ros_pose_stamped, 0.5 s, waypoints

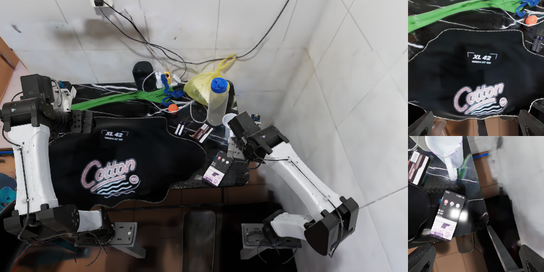R 240 -203 210, 39 -8 -92, -19 -98 0, 95. L 275 349 316, 47 0 -88, 3 -100 1, 95. Camera -161 -41 976, 52 -1 -86, 1 -100 2
right_pose: {position: {x: 0.2397, y: -0.2030, z: 0.2097}, orientation: {x: 0.975, y: -0.093, z: 0.203, w: 0.022}}
right_gripper: {position: 0.0946}
left_pose: {position: {x: 0.2752, y: 0.3491, z: 0.3164}, orientation: {x: 0.970, y: 0.017, z: 0.242, w: 0.003}}
left_gripper: {position: 0.0946}

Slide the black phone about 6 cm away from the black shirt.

right_pose: {position: {x: 0.2367, y: -0.0927, z: 0.0702}, orientation: {x: 0.947, y: -0.241, z: 0.205, w: 0.059}}
